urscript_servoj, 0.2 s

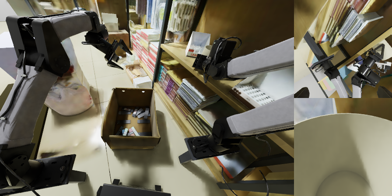R joints -6 79 31 30 25 9, 380 -426 28, 80 -52 -30, -55 -84 -2, 84. L joints -18 151 150 -88 61 -49, 427 19 14, -28 -83 -49, 61 -54 58, 91. Camera -68 2 277, 64 -16 -75, -15 -98 8
servoj([-0.1090, 1.3705, 0.5325, 0.5197, 0.4450, 0.1509]) # right
rq_move(22) # right
servoj([-0.3145, 2.6285, 2.6152, -1.5401, 1.0726, -0.8550]) # left
rq_move(4) # left

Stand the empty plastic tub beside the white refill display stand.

servoj([-0.1096, 1.3804, 0.5185, 0.5333, 0.4432, 0.1482]) # right
rq_move(135) # right
rq_move(0) # left
